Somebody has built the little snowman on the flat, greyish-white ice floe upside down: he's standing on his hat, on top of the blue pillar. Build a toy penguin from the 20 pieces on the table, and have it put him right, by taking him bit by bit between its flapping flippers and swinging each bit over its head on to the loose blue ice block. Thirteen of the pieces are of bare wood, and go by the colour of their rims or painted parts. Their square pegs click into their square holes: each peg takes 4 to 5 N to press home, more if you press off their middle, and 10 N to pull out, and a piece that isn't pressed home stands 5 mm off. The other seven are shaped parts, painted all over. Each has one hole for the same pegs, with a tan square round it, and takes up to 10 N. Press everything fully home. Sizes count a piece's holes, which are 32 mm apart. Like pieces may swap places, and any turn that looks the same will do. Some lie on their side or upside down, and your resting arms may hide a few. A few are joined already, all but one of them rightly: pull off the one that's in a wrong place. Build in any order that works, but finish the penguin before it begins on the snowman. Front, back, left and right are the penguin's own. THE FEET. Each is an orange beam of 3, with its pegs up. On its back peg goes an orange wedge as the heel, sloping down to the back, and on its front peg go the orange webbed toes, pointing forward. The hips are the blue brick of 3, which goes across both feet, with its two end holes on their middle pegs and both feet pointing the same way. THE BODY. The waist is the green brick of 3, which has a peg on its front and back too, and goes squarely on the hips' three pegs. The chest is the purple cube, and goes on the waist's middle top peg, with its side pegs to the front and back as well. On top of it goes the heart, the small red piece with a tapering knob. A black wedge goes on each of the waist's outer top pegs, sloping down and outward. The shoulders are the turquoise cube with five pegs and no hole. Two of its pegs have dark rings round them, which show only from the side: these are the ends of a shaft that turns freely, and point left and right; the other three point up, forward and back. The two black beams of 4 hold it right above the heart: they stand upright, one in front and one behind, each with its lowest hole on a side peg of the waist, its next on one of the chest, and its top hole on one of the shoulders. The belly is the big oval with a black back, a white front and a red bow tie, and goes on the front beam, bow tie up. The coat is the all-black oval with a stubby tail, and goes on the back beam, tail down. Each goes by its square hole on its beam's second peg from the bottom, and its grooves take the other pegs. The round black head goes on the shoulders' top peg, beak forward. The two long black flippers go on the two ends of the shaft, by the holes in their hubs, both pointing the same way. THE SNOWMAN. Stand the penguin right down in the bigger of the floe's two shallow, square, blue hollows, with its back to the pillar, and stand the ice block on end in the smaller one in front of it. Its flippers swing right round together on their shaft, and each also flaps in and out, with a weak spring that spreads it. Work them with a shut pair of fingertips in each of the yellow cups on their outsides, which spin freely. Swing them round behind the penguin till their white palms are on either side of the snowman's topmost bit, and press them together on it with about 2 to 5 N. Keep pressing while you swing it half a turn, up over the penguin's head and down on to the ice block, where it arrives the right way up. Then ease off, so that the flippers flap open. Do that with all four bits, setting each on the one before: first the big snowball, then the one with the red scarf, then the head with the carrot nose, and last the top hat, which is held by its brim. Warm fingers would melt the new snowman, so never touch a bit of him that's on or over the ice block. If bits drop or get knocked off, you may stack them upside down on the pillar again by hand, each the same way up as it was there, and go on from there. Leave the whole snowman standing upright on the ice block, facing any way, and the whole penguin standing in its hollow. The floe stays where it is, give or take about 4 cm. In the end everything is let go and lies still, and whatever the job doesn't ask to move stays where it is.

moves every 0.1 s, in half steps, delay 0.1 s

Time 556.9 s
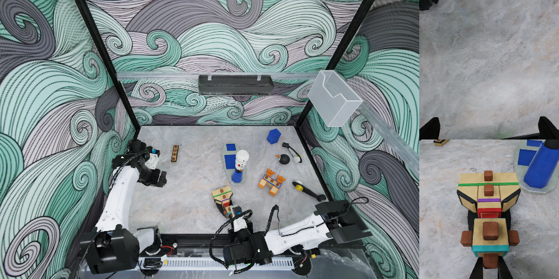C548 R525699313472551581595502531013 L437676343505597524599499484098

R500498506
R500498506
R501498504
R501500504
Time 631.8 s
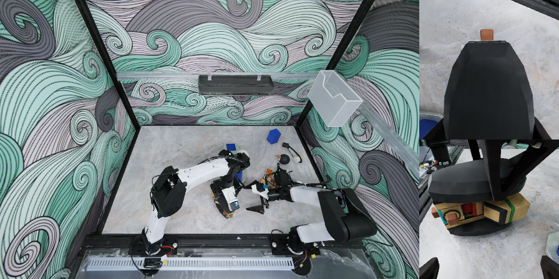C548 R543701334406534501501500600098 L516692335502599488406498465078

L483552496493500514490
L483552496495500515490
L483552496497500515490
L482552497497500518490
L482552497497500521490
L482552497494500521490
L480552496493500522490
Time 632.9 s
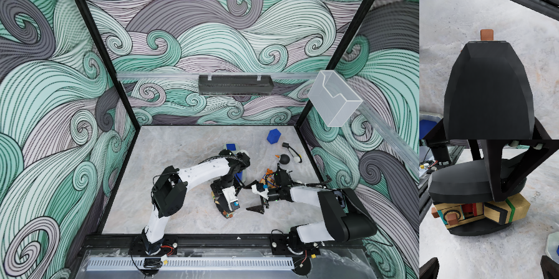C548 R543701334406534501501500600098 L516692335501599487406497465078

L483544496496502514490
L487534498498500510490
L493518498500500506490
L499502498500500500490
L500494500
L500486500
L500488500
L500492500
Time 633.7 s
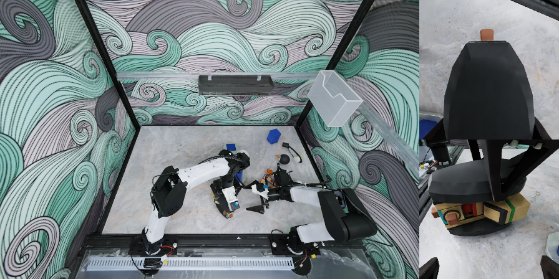C548 R543701334406534501501500600098 L516692335502599487406497465078

L498492501
L498492501
L498492501
L500492500
L500492500
L500492500
L498492501
L498492501
L500492500
L498492501
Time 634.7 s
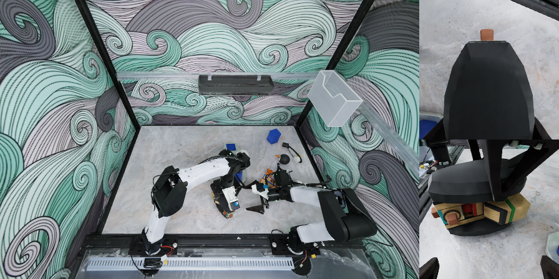C548 R543701334406534501501500600098 L516692335501599487406497465078

L498492501
L498492501
L498492501
R506500500499504498500 L498482501
R511500501499506498500 L498470501
R528500499499516496500 L497454497503500497490
R543500500496526493500 L496440493
R559502501495536488500 L491436484506494492490
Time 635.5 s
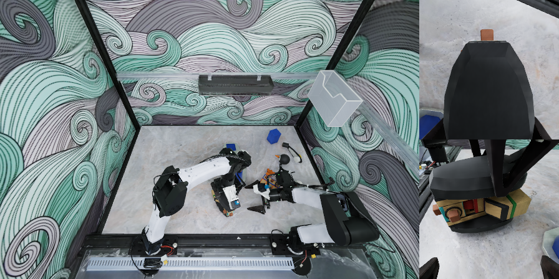C548 R545700334406534505505499600098 L516690336500599489406496465078

R569504504493542485500 L488430476509490489490
R578510501488546484500 L481428466518484481490
R580514497486548483500 L477426459526478475490
R580518492483548483500 L494438468532472470490
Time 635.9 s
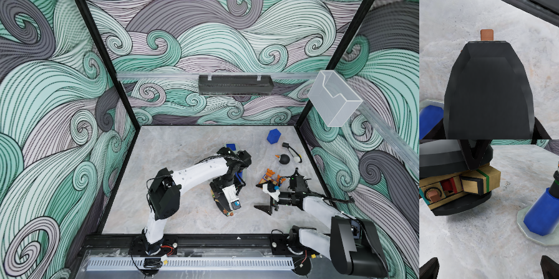C548 R555697336410536525525496597098 L515685334502600492408499462078

R579518490483546483500 L521450484534468463490
R579518487481546484500 L548466506534466457490
R578518486480544486500 L560476514532464454490
R576514487480544486500 L568474521531462450490
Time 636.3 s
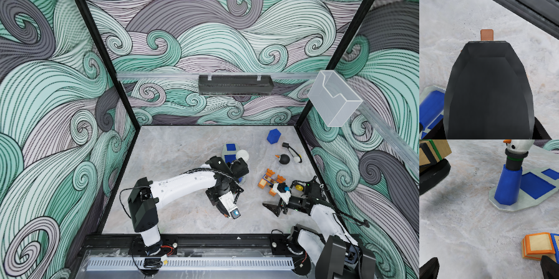C548 R570697336425543550554497584098 L513680327512599508414514451078

R576510490481542487500 L572466522531462444490
R578504493483542486500 L578460525530464440490
R581502493484542487500 L580456526530464437490
R581500493484542487500 L589454529527464434490
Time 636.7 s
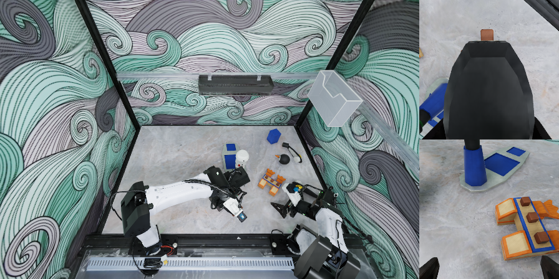C548 R583697336443550565574499567098 L518682326523595521426531440078

R581500493482542489500 L596454531525466431490
R577498494482540489500 L609456538521466429490
R578498496482540489500 L620456544519468428490
R560500496483532493500 L608452542517474435490
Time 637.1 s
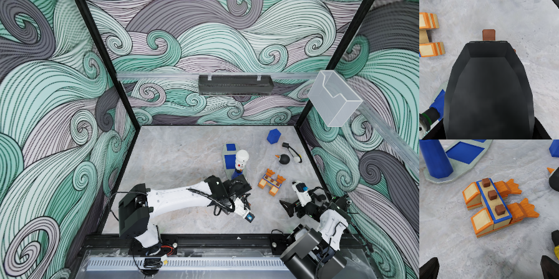C548 R595697335461556574588498548098 L527685327536588532443548434078

R553500497485528495500 L613460542516476436490
R554500498486528496500 L613466542514476437490
R551496501489524494500 L605460539513480441490
R545496500491522492500 L595438539513476436490
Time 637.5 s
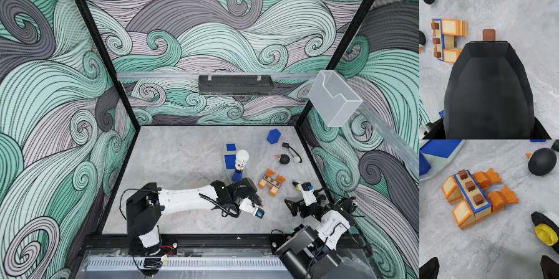C548 R602697334472560575594500535098 L538689331546580540459558430078

R541496502492518494500 L585414540512474431490
R534496502493514492500 L581396541512470426490
R528494502495510494500 L578392541510468423490
R523494502495508494500 L574400539510468423490
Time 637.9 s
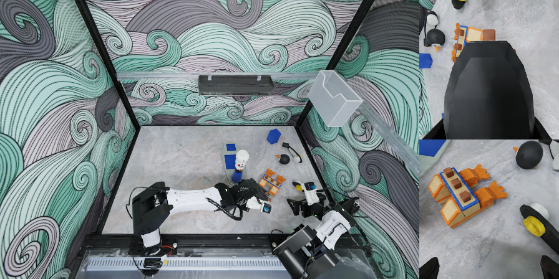C548 R605697334477562575596501529098 L546687334554570546478565427078

R520494501498506494500 L568406539509468421490
R520494501498504494500 L567408537507470420490
R520494501498504494500 L564404537506470418490
R518494503498504494500 L564398537506472415490
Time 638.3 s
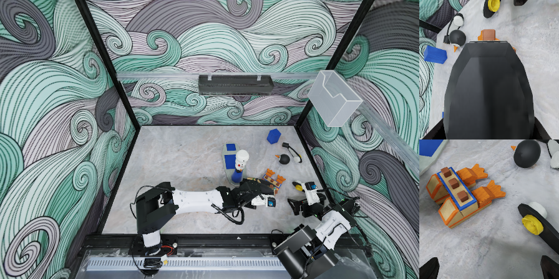C548 R605697334478562575596501527098 L551686337560559554502567425078

R515494503498504494500 L562394539506472413490
R515494503498502494500 L560392536505474411490
R517494501498504494500 L557392535505474411490
R518496503498504494500 L553390534504474410490
